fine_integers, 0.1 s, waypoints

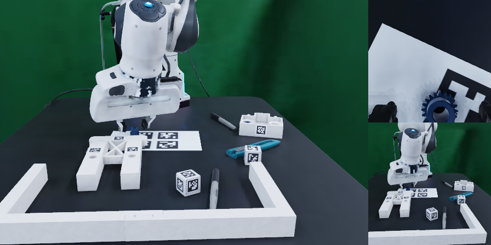R 277 -67 29, -37 -14 -92, -35 94 0, 43. Camera 1059 -27 279, -95 9 -30, 10 100 1
27670,-6695,2914,4938,-26967,990,4253

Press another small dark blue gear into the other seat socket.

27564,-6555,2784,4922,-27147,965,3718
